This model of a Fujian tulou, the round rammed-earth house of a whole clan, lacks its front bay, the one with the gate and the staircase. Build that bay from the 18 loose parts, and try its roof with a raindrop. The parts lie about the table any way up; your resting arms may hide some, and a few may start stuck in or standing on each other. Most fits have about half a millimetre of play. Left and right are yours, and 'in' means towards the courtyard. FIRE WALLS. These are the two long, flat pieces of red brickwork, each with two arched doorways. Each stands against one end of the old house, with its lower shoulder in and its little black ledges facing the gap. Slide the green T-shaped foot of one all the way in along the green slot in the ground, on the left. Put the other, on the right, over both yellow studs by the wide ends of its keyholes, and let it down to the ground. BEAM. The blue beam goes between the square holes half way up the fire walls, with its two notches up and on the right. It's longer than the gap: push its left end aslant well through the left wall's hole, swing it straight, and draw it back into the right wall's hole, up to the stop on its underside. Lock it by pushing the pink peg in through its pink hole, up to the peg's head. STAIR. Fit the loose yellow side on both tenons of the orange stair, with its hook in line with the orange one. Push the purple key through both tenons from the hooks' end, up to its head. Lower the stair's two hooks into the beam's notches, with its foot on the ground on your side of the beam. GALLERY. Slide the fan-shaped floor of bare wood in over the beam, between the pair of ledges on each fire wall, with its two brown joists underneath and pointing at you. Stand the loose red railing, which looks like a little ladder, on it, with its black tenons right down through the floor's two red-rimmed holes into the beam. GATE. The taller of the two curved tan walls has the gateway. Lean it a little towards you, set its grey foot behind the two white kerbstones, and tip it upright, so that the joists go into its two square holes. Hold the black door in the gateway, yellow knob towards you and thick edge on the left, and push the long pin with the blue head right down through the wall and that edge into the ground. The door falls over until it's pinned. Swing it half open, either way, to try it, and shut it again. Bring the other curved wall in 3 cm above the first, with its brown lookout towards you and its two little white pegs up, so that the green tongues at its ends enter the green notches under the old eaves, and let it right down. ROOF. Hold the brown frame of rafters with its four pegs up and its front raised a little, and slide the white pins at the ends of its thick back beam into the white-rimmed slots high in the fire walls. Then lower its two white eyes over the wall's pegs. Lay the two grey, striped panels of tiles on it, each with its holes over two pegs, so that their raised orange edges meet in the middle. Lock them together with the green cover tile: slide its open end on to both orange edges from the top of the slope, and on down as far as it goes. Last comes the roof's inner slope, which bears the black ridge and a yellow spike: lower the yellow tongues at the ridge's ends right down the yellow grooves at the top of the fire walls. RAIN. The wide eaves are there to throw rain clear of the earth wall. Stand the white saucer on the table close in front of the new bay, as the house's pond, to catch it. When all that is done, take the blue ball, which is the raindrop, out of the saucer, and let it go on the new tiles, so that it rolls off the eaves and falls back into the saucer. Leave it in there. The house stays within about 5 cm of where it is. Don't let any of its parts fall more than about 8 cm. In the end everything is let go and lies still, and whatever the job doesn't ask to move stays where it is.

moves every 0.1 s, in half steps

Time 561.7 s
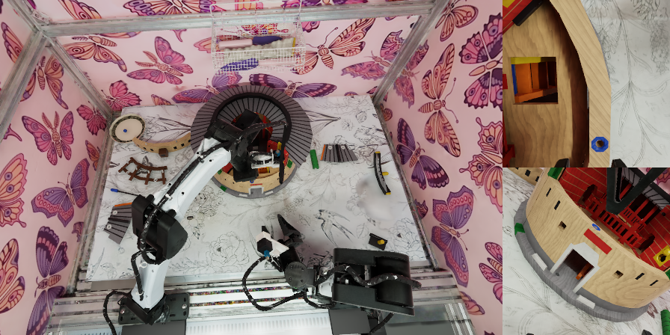C563 R512692301463514592572442538061 L498683335527596502509500400024

L493500491
L493500491
L494498493
L495498496
L499494497
L499494497
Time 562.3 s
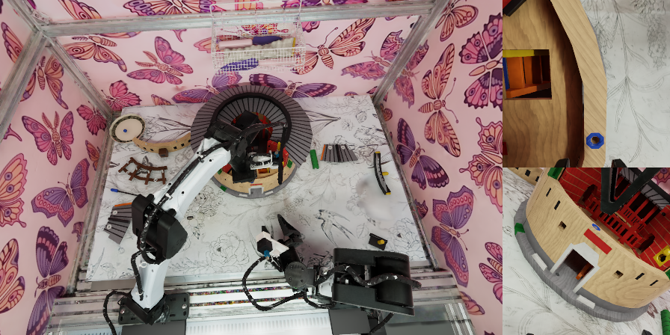C563 R512692301463514592572442538061 L497683334526597501510498400024

L501494498
L503494499
L502490501
L502490501
L502490501
R509518521489504500500 L487476482498500499500
R516534542478508500500 L474466462495500502500
